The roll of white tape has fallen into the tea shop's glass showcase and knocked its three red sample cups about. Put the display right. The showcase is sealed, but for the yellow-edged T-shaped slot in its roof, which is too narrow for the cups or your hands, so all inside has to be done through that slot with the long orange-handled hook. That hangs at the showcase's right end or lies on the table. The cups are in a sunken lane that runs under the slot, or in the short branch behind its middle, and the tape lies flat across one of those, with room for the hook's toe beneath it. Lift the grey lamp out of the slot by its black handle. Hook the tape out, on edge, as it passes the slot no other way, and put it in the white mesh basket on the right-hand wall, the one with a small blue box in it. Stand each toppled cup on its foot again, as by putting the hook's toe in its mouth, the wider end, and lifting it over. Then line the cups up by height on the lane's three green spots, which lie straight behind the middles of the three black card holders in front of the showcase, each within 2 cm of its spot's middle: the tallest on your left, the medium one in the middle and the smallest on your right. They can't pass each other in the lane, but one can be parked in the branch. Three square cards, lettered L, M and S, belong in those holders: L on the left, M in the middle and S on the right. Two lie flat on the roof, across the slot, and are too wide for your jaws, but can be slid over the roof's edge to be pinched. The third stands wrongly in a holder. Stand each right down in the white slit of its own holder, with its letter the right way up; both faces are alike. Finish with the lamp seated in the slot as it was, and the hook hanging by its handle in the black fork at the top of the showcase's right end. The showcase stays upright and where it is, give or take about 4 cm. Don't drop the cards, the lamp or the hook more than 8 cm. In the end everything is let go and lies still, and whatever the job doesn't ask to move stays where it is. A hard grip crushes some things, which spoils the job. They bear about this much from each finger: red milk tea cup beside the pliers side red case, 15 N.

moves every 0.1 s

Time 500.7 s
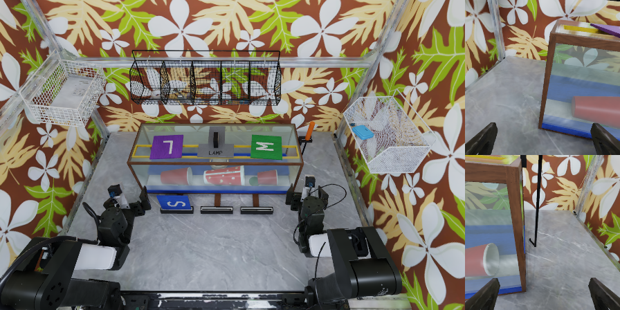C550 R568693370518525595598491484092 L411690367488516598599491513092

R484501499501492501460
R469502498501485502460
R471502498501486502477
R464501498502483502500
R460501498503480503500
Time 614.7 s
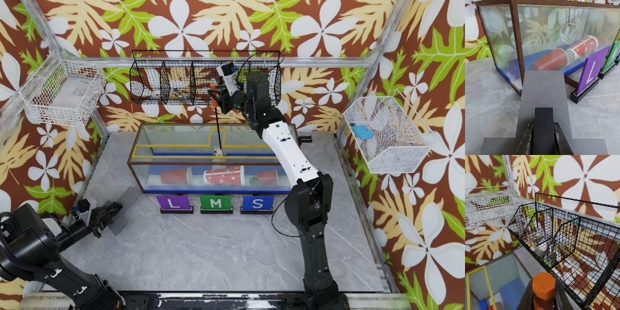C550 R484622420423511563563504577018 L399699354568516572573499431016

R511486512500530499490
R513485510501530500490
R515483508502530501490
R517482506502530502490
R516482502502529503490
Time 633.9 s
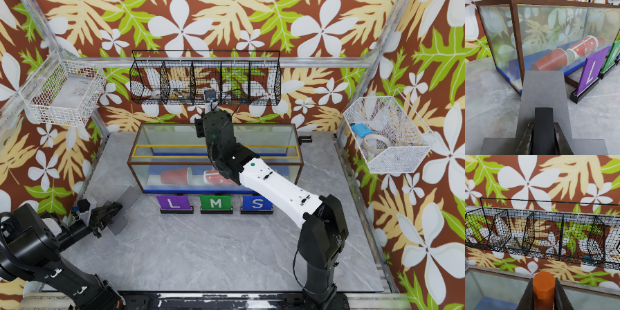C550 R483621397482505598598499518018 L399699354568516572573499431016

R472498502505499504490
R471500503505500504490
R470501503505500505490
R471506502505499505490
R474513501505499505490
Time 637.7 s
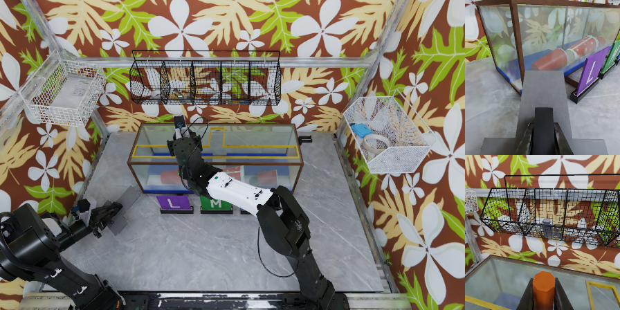C550 R459643398477501597597499523018 L399699354568516572573499431016

R486489498
R489486499499500499490
R490483498498500499490
R486480497
R482480496
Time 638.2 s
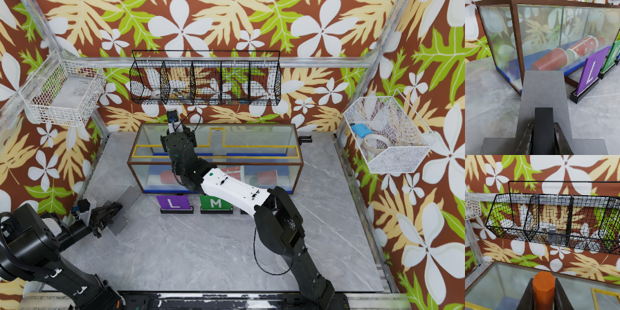C550 R455638399478501597597499522018 L399699354568516572573499431016

R475482495499498498490
R472483494499496499490
R469482493501492500490
R467481492502489501490
R466481490503486502490
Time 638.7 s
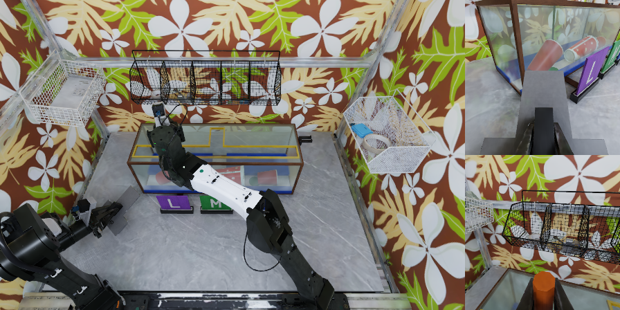C550 R446632399473499596596499527018 L399699354568516572573499431016

R464481488504482503490
R464485485505480504490
R464487483505479504490
R465489484506479505490
R465490484506480505490
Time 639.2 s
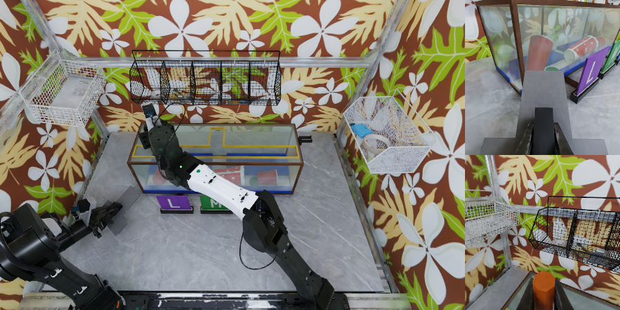C550 R436631397456496590590500544018 L399699354568516572573499431016

R469490485506481506490
R474490486506483506490
R483489487506486506490
R491490488505488506490
R497490490503491504490
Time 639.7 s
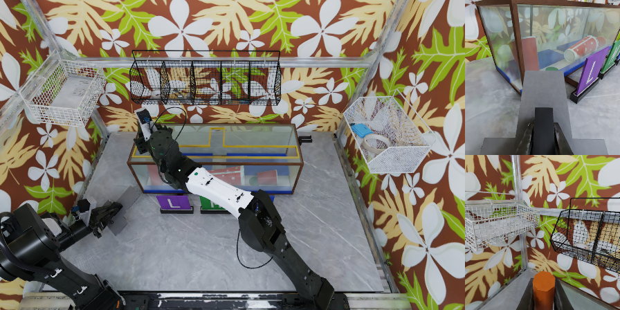C550 R429635394443492581582500558018 L399699354568516572573499431016

R502480490502493503490
R507456489503494505490
R512443489504495506490
R518434490504496507490
R523425489505497508490
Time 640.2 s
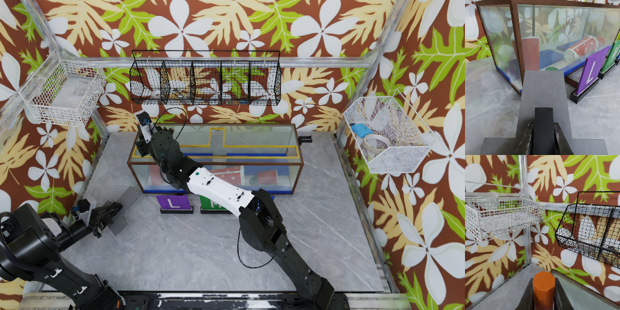C550 R429635394439494579579499561018 L399699354568516572573499431016

R521431489505498508490
R525439489504498508490
R528449490503498507490
R536462493501498505490
R543468496500499504490
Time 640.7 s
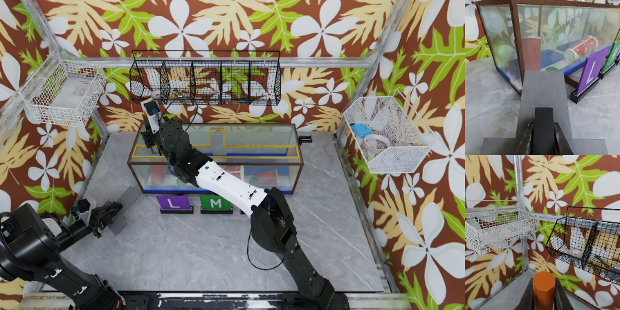C550 R437626394440492580580500560018 L399699354568516572573499431016

R548471497500500503490
R550469496500501504490
R541468494501501504490
R540469494501501505490
R541472493501501504490
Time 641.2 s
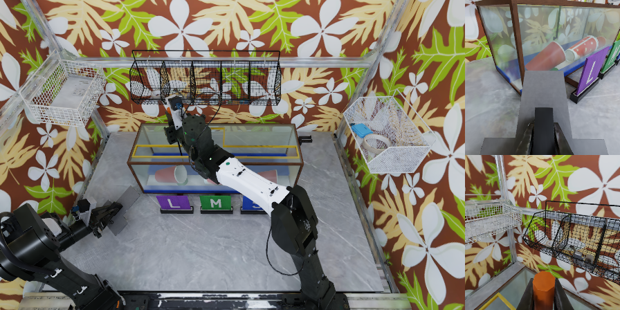C550 R454626397444497583583499556018 L399699354568516572573499431016

R537475493501501504490
R541474494501502504490
R543474495501503504490
R539476493501502504490
R541476494502503504490
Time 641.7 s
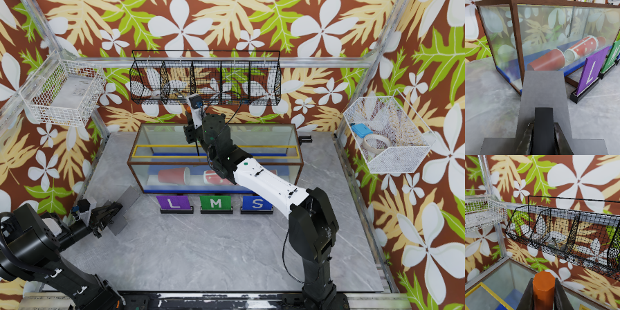C550 R469627398450501587587499550018 L399699354568516572573499431016

R543477493502503503490
R539479493502503503490
R541478493502503504490
R542478492503503504490
R538481491502503503490
